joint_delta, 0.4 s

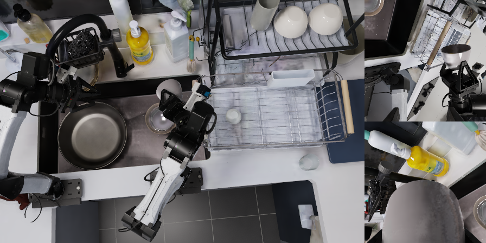R joints -35 43 55 -53 -46 29, 233 -245 479, 84 29 -46, -22 -58 -78, 72. L joints -23 86 99 -76 47 -57, 239 -9 528, 0 -79 -61, 36 -57 74, 49. Camera -105 -261 1447, 26 -1 -97, -9 -100 -2

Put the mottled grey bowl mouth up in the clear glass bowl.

R678315280911404651459 L494497522489580495501
